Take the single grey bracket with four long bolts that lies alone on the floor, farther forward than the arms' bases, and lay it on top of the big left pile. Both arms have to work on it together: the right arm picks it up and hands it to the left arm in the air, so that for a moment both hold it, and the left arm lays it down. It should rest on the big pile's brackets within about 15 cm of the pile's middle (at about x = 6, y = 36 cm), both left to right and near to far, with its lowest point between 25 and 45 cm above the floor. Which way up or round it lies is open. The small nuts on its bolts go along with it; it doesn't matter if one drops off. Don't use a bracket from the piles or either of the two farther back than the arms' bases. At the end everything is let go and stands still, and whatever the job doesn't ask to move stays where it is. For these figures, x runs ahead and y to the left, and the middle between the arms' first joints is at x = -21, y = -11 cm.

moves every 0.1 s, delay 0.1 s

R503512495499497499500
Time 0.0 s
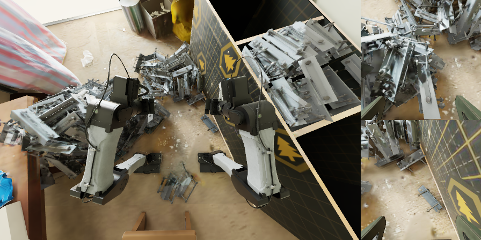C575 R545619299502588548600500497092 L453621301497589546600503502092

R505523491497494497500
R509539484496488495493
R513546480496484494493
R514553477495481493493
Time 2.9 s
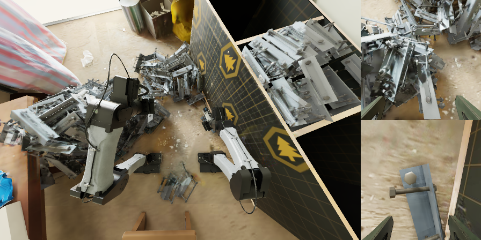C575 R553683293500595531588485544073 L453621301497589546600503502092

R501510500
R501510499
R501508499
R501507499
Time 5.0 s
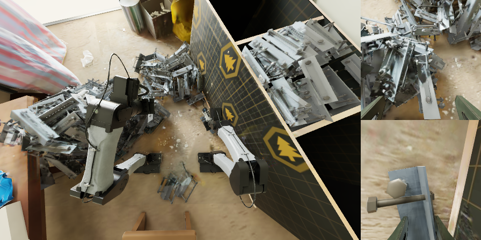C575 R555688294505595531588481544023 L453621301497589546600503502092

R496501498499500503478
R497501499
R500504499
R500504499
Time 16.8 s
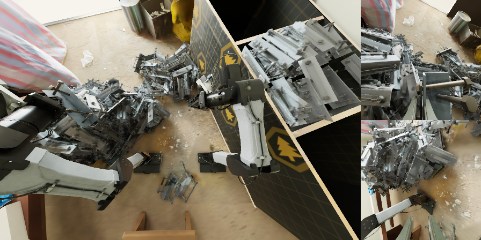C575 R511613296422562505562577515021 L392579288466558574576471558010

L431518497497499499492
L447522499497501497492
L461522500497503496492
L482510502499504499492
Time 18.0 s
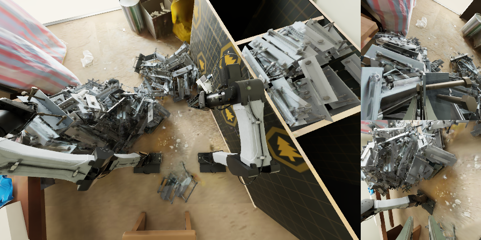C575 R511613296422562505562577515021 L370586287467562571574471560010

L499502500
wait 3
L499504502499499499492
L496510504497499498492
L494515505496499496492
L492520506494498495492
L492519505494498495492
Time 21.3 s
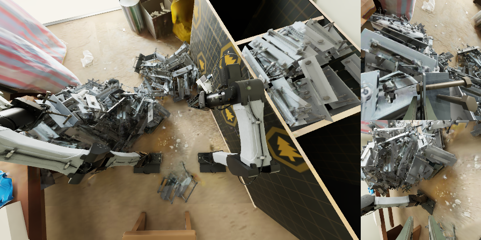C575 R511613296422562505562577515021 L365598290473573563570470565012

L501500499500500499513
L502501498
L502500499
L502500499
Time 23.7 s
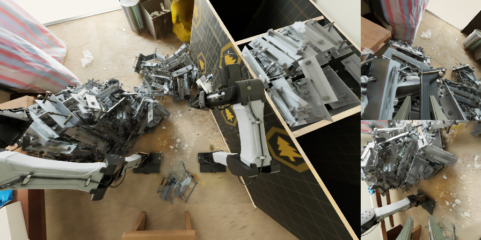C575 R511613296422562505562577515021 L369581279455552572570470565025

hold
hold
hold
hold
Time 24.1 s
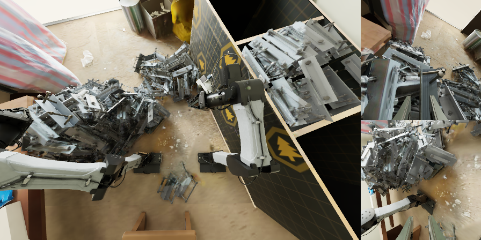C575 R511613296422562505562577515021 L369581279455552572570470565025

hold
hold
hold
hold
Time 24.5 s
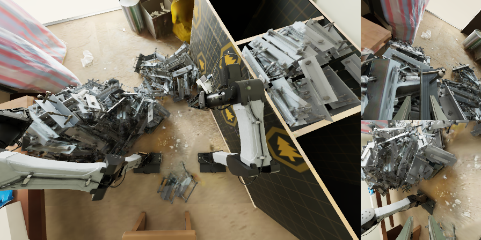C575 R511613296422562505562577515021 L369581279455552572570470565025

hold
hold
hold
hold
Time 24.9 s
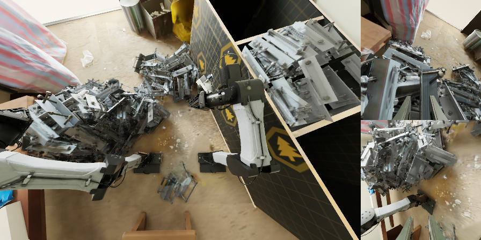C575 R511613296422562505562577515021 L369581279455552572570470565025

done
